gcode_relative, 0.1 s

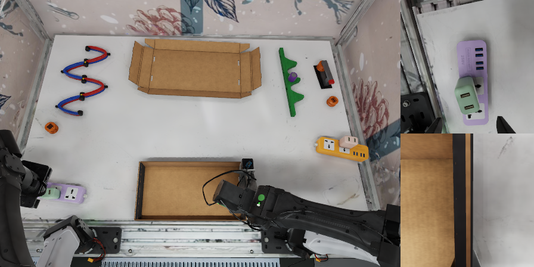R 127 -151 28, 34 0 -94, 0 -100 0, 8. L 125 406 123, 4 23 -97, 98 -18 0, 52. Camera -12 -4 847, 38 -2 -92, 0 -100 2

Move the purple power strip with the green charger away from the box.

T1 G91 G1 X0.0 Y0.0 Z0.0 A0.0 B0.0 C0.0 S1.5
T2 G91 G1 X4.1 Y3.3 Z-7.3 A-0.6 B-0.2 C0.4 S72.7
